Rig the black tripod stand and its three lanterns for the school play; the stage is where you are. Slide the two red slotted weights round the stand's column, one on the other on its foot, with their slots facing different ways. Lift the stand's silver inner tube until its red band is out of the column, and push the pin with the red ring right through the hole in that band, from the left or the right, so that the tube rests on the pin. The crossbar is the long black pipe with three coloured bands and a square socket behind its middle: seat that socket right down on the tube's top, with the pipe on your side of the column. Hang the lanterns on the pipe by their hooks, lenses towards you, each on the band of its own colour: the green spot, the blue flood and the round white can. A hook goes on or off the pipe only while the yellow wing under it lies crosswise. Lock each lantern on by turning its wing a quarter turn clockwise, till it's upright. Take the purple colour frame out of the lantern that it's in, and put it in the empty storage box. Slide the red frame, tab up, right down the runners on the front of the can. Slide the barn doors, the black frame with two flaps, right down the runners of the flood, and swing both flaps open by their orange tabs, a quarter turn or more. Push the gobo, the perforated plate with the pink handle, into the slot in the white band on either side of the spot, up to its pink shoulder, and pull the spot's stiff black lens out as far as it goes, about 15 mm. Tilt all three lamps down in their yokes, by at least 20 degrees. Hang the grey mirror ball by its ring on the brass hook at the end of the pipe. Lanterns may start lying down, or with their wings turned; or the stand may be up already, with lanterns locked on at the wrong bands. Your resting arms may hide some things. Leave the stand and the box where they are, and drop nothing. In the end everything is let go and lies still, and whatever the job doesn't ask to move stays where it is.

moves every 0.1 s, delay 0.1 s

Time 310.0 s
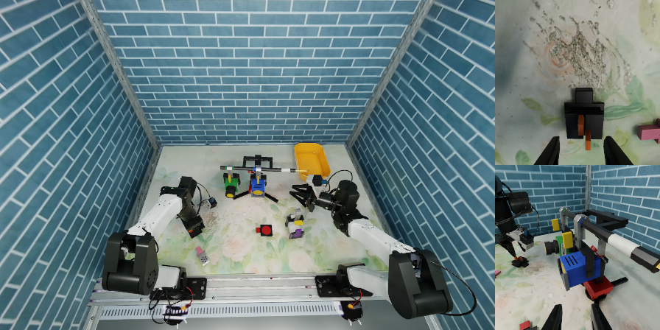C550 R545669359410509543543500590027 L447706338508600505553501416042

L500504498497499500500
L500504498497499500500
L500504497497499500500
L500503497497499500500
L500503497497499500500
L500503497497499500500
L500503497497499500500
L503509499497499500500
L506513501496499500500
L506512501497499500500
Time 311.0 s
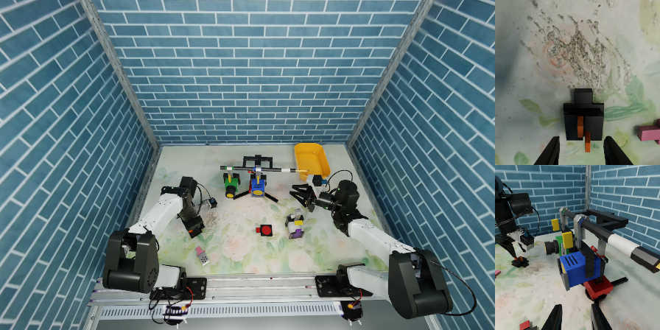C550 R545669359410509543543500590027 L447708338507600504553499415042

L505511503
L504509504
L505510504
L505510503499498500500
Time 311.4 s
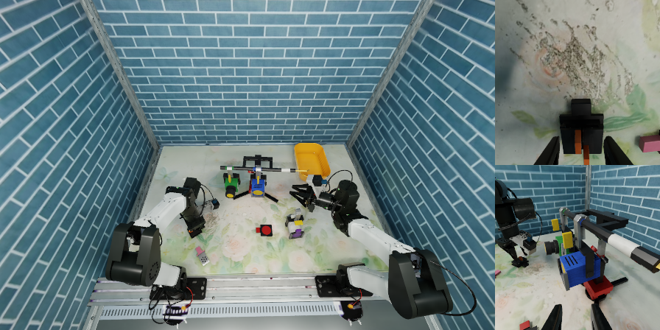C550 R545669359410509543543500590027 L449711339507600502553498415042

L504508503
L503508503
L503509503
L503508501
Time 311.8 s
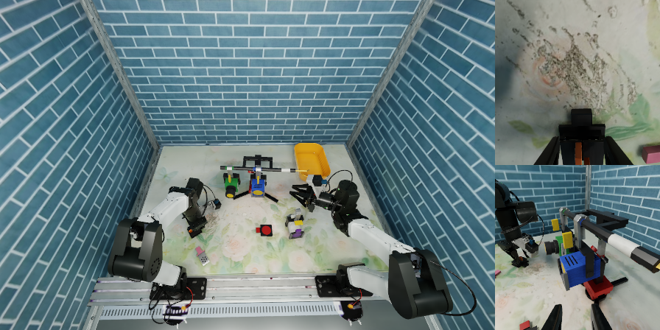C550 R545669359410509543543500590027 L450713340507600502553498415042

L502506500
L501503500
L500502500
L500502500
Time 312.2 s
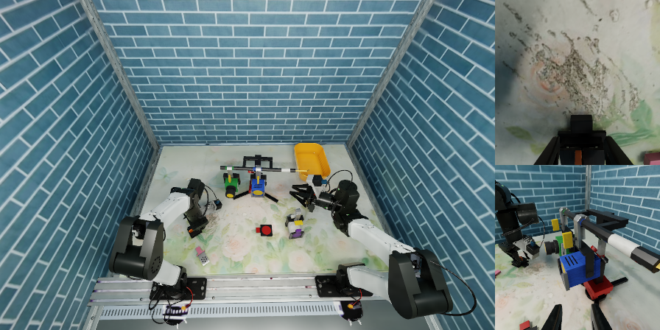C550 R545669359410509543543500590027 L451714340507600502553498415042

L500502500
L500502499
L500502499
L500502499
L500502499
L500502499
L500502499
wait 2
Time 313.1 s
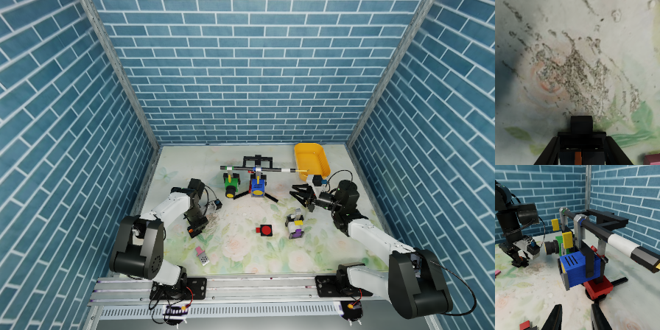C550 R545669359410509543543500590027 L451715340507600502554498416042

L501503500497499503500
L501506501496500506500
L501505502496500506500
L500501505498499506500
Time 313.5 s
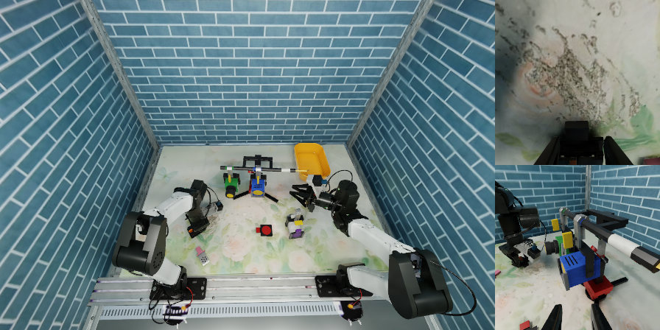C550 R545669359410509543543500590027 L451717339504600497554496416042

L500499507498499507500
L501499506498499506500
L500500504497499506500
L499500503497499506500
